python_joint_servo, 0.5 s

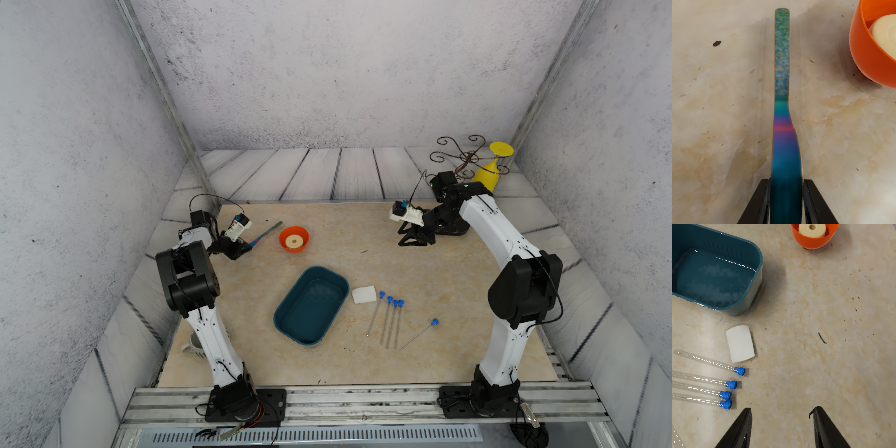R joints 10 112 108 -73 -37 -67, 394 -133 208, 9 63 -77, 99 -15 -1, 43. L joints 22 127 93 -36 38 53, 487 392 47, 47 -46 -75, -64 -76 6, 21. Camera -123 70 871, 65 0 -76, -1 -100 -1
right.servo_j([0.183, 1.952, 1.890, -1.270, -0.637, -1.164])
right.gripper.move(0.043)
left.servo_j([0.382, 2.213, 1.617, -0.628, 0.656, 0.931])
left.gripper.move(0.021)

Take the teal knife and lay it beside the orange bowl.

right.servo_j([0.183, 1.952, 1.890, -1.270, -0.635, -1.164])
right.gripper.move(0.044)
left.servo_j([0.372, 2.273, 1.598, -0.513, 0.612, 0.930])
left.gripper.move(0.015)
